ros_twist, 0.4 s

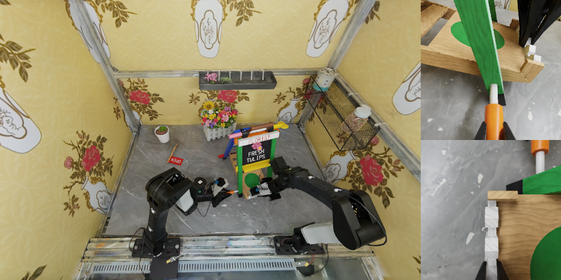R 210 -169 62, 4 47 -88, 96 24 17, 10. L 226 -19 45, 20 -93 -32, -96 -25 13, 16. Camera -140 64 889, 65 0 -76, -1 -100 -1

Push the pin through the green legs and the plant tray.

right_twist: {linear: {x: 0.000, y: 0.000, z: 0.000}, angular: {x: 0.00, y: 0.00, z: -0.01}}
right_gripper: {position: 0.008}
left_twist: {linear: {x: 0.000, y: 0.000, z: 0.000}, angular: {x: 0.00, y: -0.02, z: 0.01}}
left_gripper: {position: 0.000}
